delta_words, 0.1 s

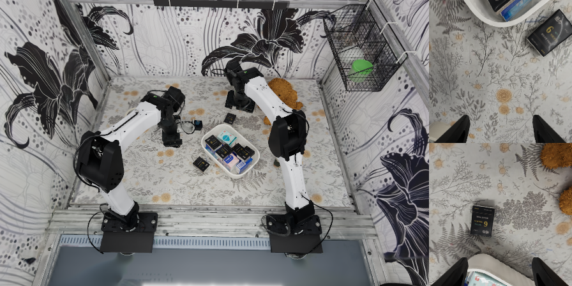R 117 807 644, 6 96 27, 97 1 -26, 69. L -142 806 493, 13 99 12, 11 10 -99, 68. Camera 940, 1 86 50, 100 -1 0

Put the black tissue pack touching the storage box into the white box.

R left 30 down 54 away 24 cw 8 open 1 L left 67 up 6 away 38 tipaway 9 ccw 30 tipright 5 open 1
